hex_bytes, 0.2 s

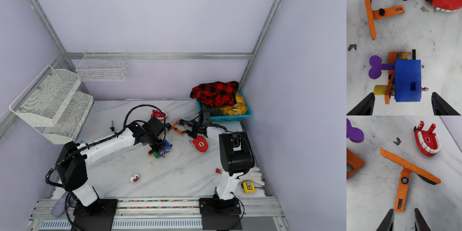R 75 803 518, -63 66 40, 29 -28 92, 27. L -72 744 393, 29 91 29, 64 4 -77, 75. Camera 883, 0 79 62, 100 -1 0

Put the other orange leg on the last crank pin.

7C181780E7EA83C88AB7283F82C86B7E47EF81F2B0
